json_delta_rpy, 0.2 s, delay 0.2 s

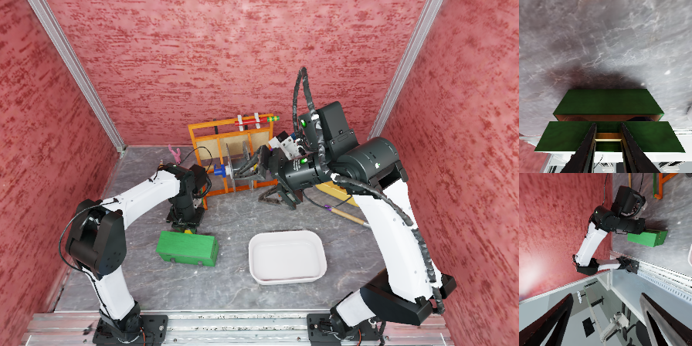R 181 -49 456, 9 85 -53, -3 -53 -85, 86. L 266 164 96, -17 3 -98, -13 -99 -1, 30. Camera -131 -60 883, 63 -1 -77, -1 -100 0

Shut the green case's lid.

{"right": {"grip": 0.95}, "left": {"position": {"x": -0.7, "y": -0.4, "z": -0.3}, "rotation": {"roll": -0.2, "pitch": 0.0, "yaw": -0.2}, "grip": 0.30}}
